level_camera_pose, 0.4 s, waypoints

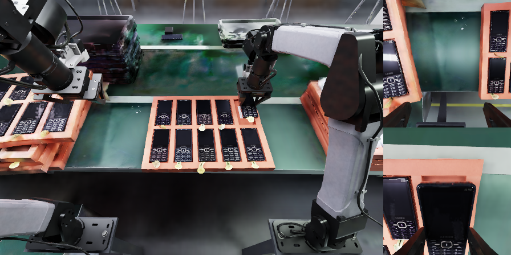R 205 465 476, -2 100 6, 100 1 3, 54. L -275 319 337, 0 95 31, 100 0 -2, 91. Camera 537, 0 79 61, 100 0 0
R551616369498600506600501503054 L431580334500595531600500498091

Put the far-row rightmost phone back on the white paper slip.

R550617369498600508600502500043 L431580334500595532600500498092
